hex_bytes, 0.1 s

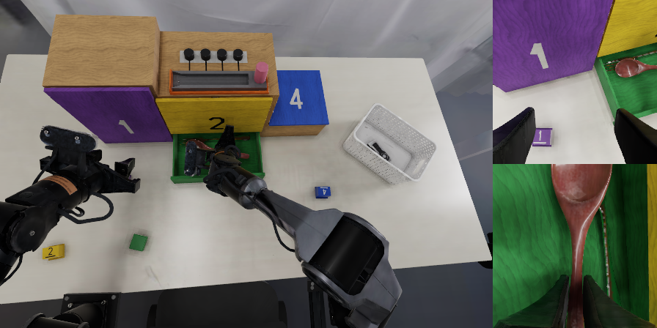R -3 664 239, 1 86 51, 14 -50 85, 10. L -220 498 157, 15 76 63, 97 0 -23, 60. Camera 707, 8 95 30, 100 -9 0

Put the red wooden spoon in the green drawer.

8008008007FB804803A8D800800800800800800636
